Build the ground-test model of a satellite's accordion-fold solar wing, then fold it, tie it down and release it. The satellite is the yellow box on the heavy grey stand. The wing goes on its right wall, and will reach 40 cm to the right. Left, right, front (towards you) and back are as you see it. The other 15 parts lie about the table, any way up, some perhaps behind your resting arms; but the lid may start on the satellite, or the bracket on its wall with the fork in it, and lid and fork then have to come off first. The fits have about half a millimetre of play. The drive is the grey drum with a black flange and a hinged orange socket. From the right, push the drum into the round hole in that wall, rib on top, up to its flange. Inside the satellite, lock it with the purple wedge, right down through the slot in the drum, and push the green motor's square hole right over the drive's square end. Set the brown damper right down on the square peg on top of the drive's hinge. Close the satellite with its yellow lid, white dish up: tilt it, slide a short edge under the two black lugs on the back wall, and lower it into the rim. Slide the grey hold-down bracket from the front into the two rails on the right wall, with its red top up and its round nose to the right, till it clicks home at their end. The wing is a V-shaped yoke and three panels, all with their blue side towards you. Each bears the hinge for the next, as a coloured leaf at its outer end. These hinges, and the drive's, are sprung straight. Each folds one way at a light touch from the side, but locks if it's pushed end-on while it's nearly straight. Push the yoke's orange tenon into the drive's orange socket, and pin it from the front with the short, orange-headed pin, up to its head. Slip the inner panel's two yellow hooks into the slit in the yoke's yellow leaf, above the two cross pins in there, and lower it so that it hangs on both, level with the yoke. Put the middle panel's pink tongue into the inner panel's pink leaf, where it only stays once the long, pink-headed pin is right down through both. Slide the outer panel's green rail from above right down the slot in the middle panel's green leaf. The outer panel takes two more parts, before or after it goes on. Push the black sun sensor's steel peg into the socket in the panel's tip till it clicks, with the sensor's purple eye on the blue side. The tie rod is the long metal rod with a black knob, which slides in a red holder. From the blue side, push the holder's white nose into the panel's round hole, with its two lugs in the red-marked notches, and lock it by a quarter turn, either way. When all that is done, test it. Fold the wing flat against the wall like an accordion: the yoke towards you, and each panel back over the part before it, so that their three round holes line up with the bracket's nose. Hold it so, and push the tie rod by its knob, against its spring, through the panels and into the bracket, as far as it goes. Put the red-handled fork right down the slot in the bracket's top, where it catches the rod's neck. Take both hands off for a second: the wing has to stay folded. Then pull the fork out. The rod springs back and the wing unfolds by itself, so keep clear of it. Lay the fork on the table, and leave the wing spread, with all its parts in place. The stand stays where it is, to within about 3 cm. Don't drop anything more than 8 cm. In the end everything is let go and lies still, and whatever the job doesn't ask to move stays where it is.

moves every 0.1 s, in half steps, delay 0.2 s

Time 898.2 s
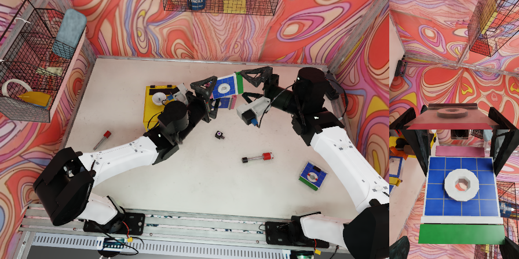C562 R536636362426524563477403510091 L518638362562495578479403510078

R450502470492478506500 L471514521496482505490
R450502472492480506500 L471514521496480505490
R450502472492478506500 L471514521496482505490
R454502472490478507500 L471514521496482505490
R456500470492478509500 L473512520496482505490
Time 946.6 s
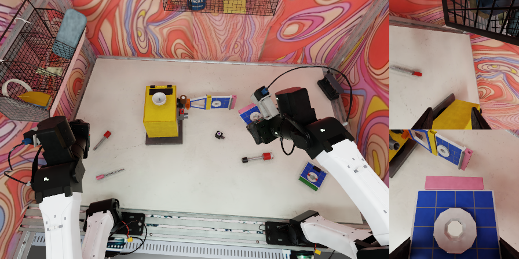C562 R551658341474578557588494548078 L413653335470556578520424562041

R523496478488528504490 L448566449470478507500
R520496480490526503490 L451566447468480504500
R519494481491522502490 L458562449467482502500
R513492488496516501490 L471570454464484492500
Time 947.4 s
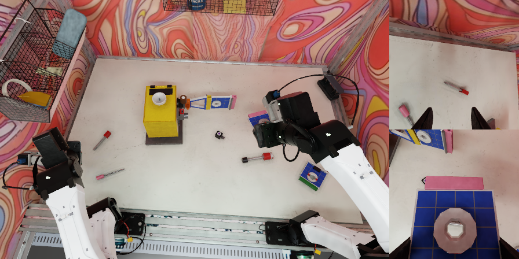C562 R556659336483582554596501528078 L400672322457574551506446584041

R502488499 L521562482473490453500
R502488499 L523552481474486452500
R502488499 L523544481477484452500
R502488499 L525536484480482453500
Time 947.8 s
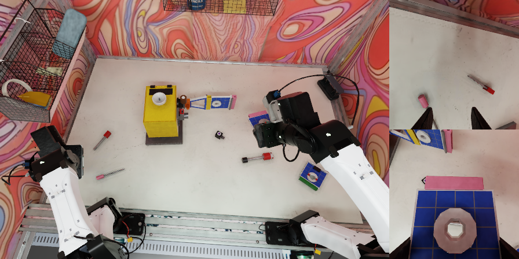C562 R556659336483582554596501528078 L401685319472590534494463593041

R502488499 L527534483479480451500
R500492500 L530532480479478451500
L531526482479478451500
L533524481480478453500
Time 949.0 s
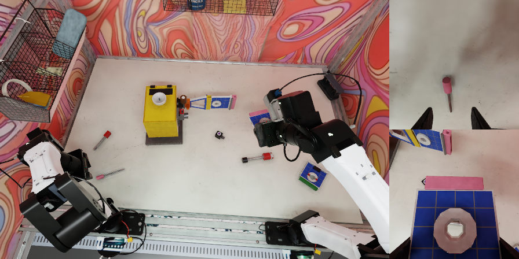C562 R556657335484582555596501527078 L408699315514598511468494595041

L516518491491492487500
L513512491492492489500
L513508491493494490500
L513508491493494490500
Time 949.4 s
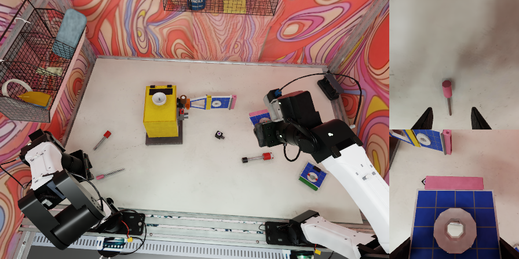C562 R556657335484582555596501527078 L409701315515598510466496594041

L514508489493494490500
L514506489493494490500
L514506489493494490500
L514506489493494490500
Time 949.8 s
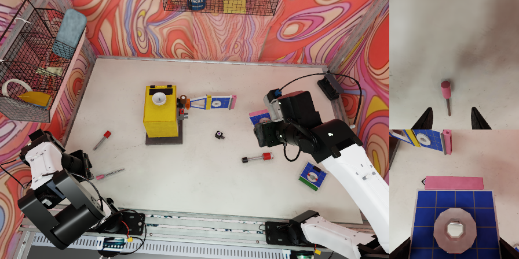C562 R556657335484582555596501527078 L408702315515598511466495594041

L514506489493494490500
L514506489493494490500
L514504489493494490500
L514504489492494489500
L513504488493494490500
L513504488491496492500
L513504488491496492500
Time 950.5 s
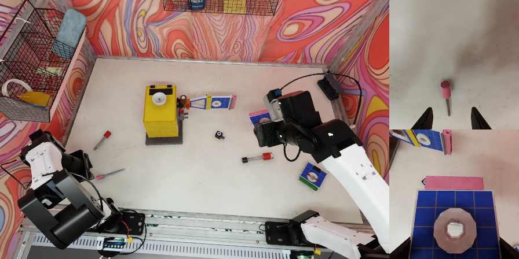C562 R556657335484582555596501527078 L409702316516598511465495594041

L513504488492496493500
L513504488492496493500
L513504488492496493500
L512502489492496493500
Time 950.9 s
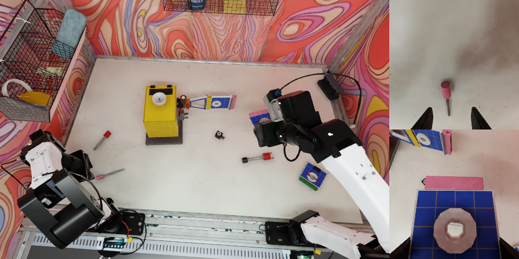C562 R556657336484582555596501527078 L409702316516598510465496594041

L511502487494496492500
L512502489494496492500
L512502489494498492500
L512502489492498493500
L512502489492498493500
L511502487492498493500
L511502487492498493500
L511502487492498493500
L511502487492496493500
L511502487492496493500
L511502487492496493500
L511502487492498493500
L511502487492498493500
L509502488492498493500
L508502491494498495500
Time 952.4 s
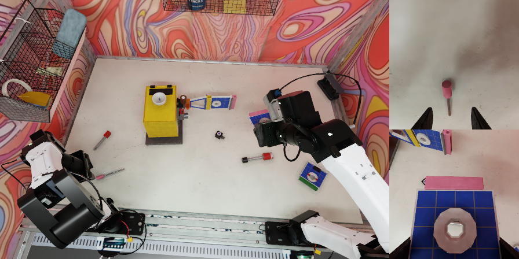C562 R556657336484582555596501527078 L409702315517598510465496593041

L508502491495498494500
L507500492495498494500
L507500492496498495500
L508500491496498495500
L507500492496498495500
L508500491496498495500
L508500491496498495500
L508500491496498495500
L510500493496498495500
L508500491496498495500
L511512494496498495500
L512524496496498495500
L513534498
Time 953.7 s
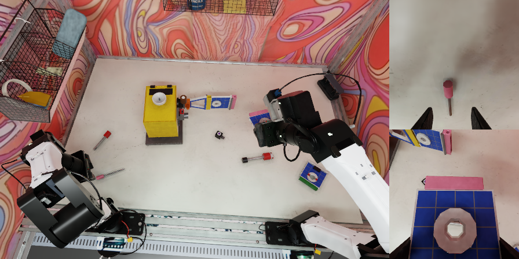C562 R556657336484582555596501527078 L410703315517598509465497593041

L510534503
L506526505
L503522508
L504520505
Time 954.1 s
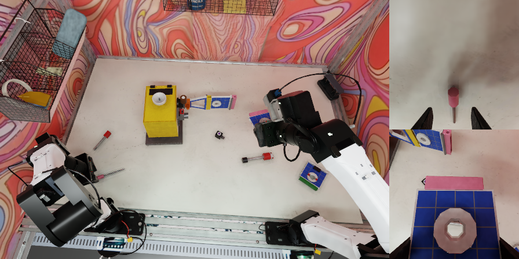C562 R556657336484582555596501527078 L411707314519598508464499593041

L505520504
L506518501
L505518504
L506516501
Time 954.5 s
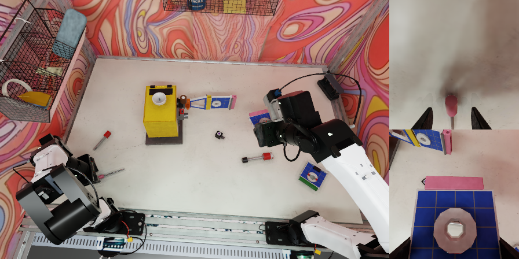C562 R556657336484582555596501527078 L411710315518598509464498593041

L506516501
L506512501
L506508501
L504504499
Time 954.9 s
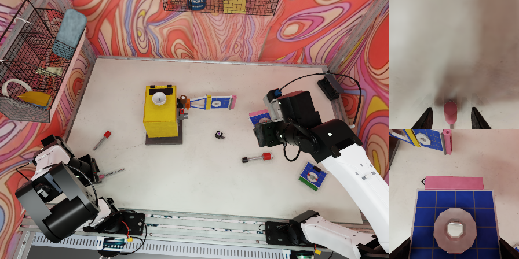C562 R556657336484582555596501527078 L412712315518598509464498593041

L504504499
L506504498
L506504498
L505502496
L506502495
L506502495
L506502495
L506502495
L506502495
L506502495
L505502496
L505502496
L505502496
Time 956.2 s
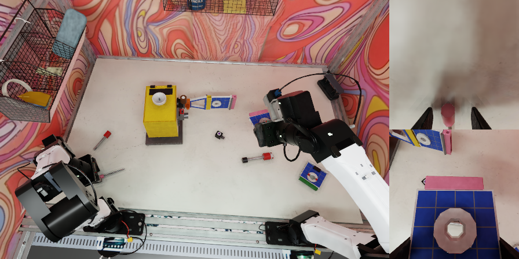C562 R556657336484582555596501527078 L412712316518598509464498593041

L503500498
L503500498
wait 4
L500500497497500500460
L500500497497500500460
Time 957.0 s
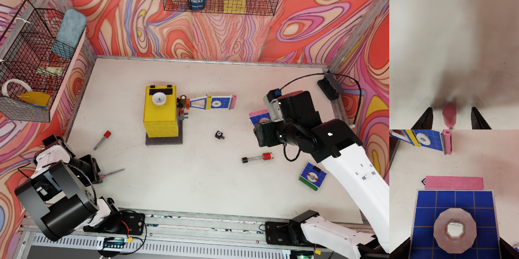C562 R556657336484582555596501527078 L412713315519598509463499593041

L500500500500500500481
L498500501500500500489
L497500500500500500489
L498500501501500502489
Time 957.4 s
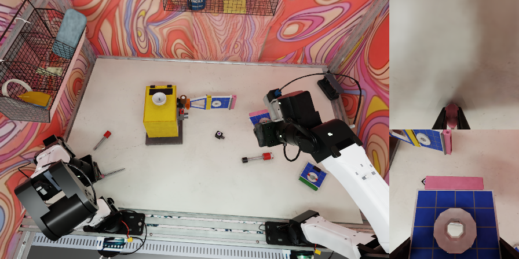C562 R556657336484582555596501527078 L413713315520598508463500593012

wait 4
R493500520506492501490 L496500498498502501490
R484500542511482502490 L496500495
R474498569520472503490 L496486495
R468496588526464505490 L498472497
R472494573525470504490 L498470497
R471492576530466503490 L485450493
R469492580533462501490 L478438484
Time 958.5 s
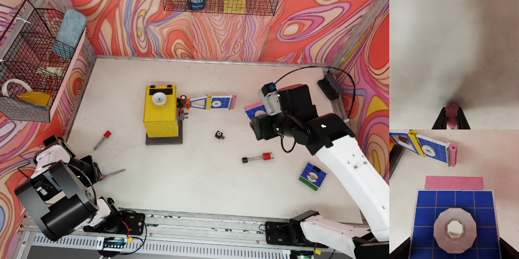C562 R554658344478578558593499536078 L413712314521598507463502593012

R480498564526470501490 L479448485
R481500566529468499490 L482448476
R481496569533464498490 L486450468
R484494579541460495490 L483446470
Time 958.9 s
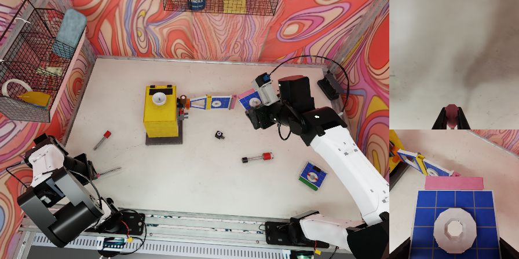C562 R551657355470571564587494548078 L411705313520598508463500593012

R487494584544460492490 L485444476
R490494577546460491490 L491452484
R492488573550460490490 L493458488
R495484568552460489490 L494468492
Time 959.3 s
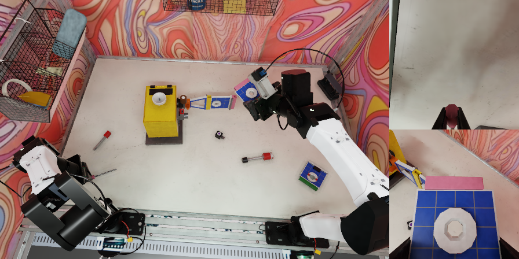C562 R550657366462562568579483559078 L410699310521598508463500593012

R499484563551462488490 L492478493
R503484558552464486490 L491484494
R505486554553464484490 L490486497
R507488547554466482490 L487486499500500507490
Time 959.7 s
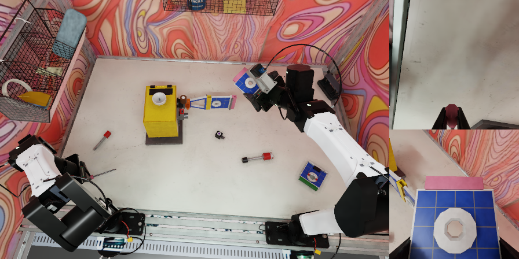C562 R550656377454550573568466565078 L410696309522597507464502593012

R509490543553468481490 L487486499500500507490
R513492535553468481490 L487486499502500506490
R514490532553470478490 L487486499502500506490
R517494527553472478490 L487486502502500506490
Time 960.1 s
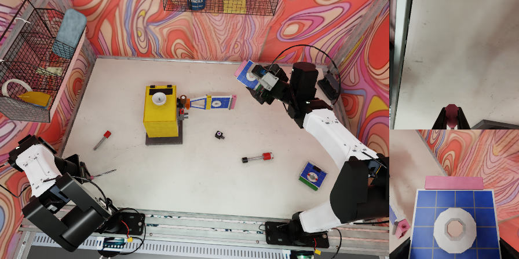C562 R553655385447537577555447564078 L411696308522597506464502593012

R519496523554472475490 L487486502502500506490
R520514520554474475490 L487486502502500506490
R523528518553476474490 L487486502502500506490
R521556512551476475490 L487486502502500506490
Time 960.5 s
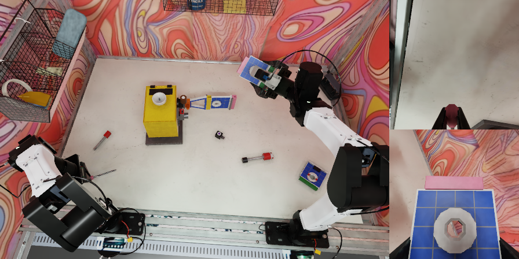C562 R556654391442525578542428555078 L411696308522597506464502593012

R523570508550478473490 L488490501502500506490
R517552500540482480490 L493494498
R517550490542484479490 L498498497
R517548483548484477490
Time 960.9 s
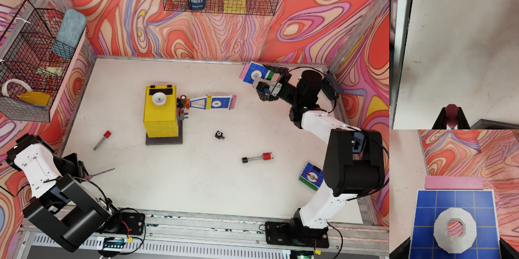C562 R560664395438517576529414543078 L409694309520598507464501593012

R514542482540486480490
R518560474539488479490
R519560466543486478490
R516544468537488483490
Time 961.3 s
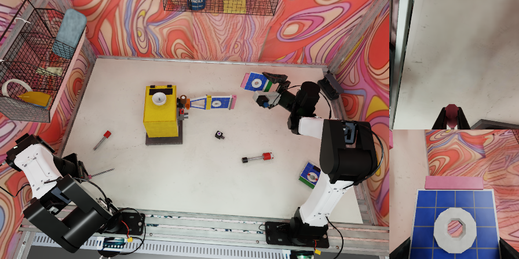C562 R562673394435511575518406529078 L409694309520598507464501593012

R514546465534490482490
R509536461534490482490
R507526465528492484490
R504532465524494485490
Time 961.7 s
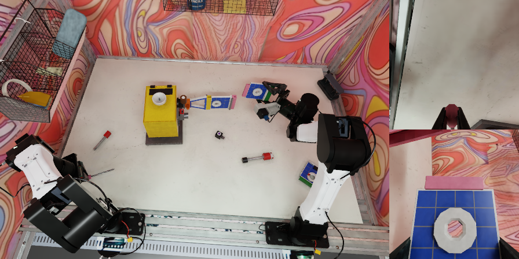C562 R565681391432505573510402515078 L409694308519598507464500593012

R501530464522494486490
R502528469517496490490
R494526475511496492490
R489518478508498494490
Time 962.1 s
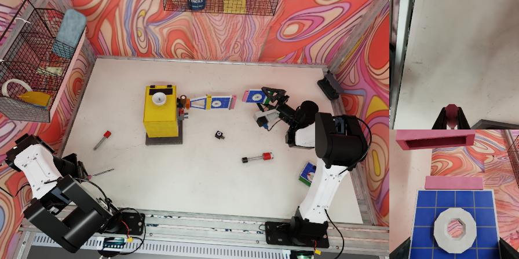C562 R564684388430501572503400504078 L409694308519598507464500593012

R484516482505498496490
R484520482
R480522483
R481522484
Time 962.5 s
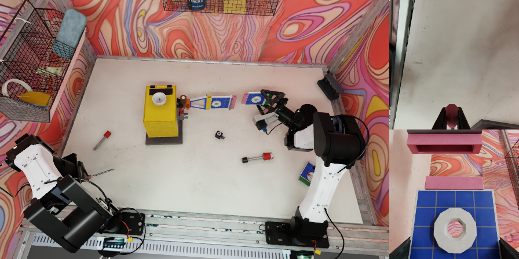C562 R563685386430498571501400498078 L409694308519598507464500593012

R483520487
R492520489
R497520490
R502520489
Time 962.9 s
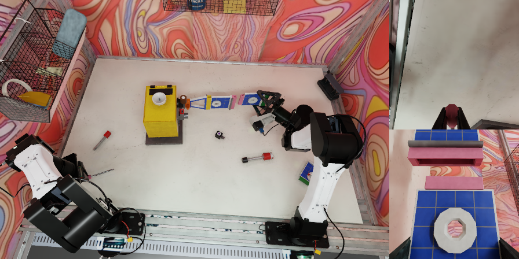C562 R560685386429498570500400498078 L409694308519598507464500593012

R502520489
R501520487
R501520487
R501520487
R501520487
R501520487
R500516490
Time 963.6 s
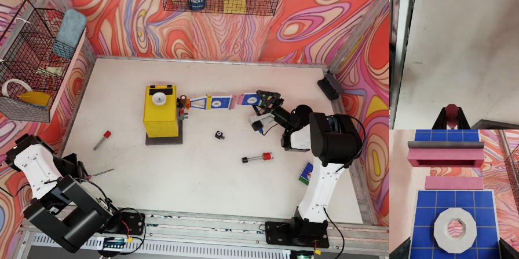C562 R560685386429498570500400498078 L409694308519598507464500593012

R501514494
R501512494
R501512494
R501512494
R501512494
R501512494
R501512494
R499510496
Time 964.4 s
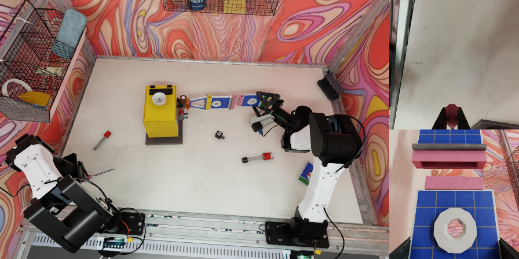C562 R560686385429499571500400499078 L409694308519598507464500593012

R500504497
hold
hold
hold
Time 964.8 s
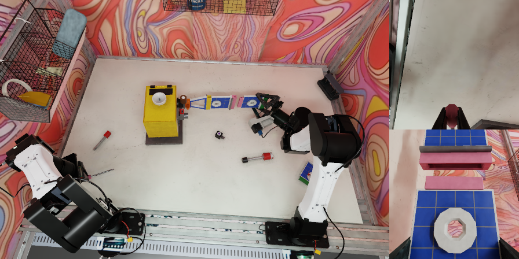C562 R560688384429500571500400500078 L409694308519598507464500593012

L490484510506500508490
L480468517510498517490
L467440527520498530490
L461422534526496538490
L461410531527496540490
L467406529527496540490
L472402523528496539490
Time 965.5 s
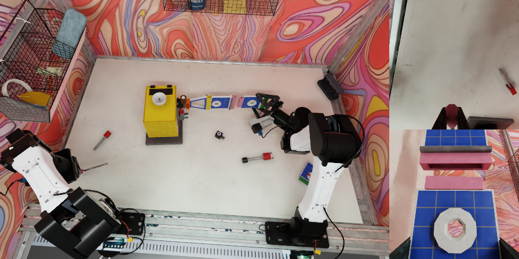C562 R560688384429500571500400500078 L404685312504598518464484592012

L477398519528496539490
L483394515531494539490
L487392512531494539490
L492390506533494538490
